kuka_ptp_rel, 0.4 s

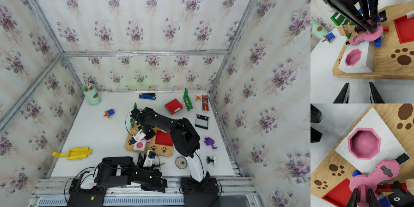R joints 48 119 96 -68 -1 -79, 261 -14 81, -2 -1 -100, 81 59 -3, 15. L joints -90 130 72 -68 -67 -98, 155 15 49, 92 23 -31, 5 -87 -48, 29. Camera -127 -60 887, 64 -1 -77, -1 -100 0

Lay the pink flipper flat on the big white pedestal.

R: PTP_REL {A1 0.16, A2 -0.11, A3 -0.17, A4 0.22, A5 0.41, A6 0.54}
R: GRIP(0.0)
L: GRIP(30.2)
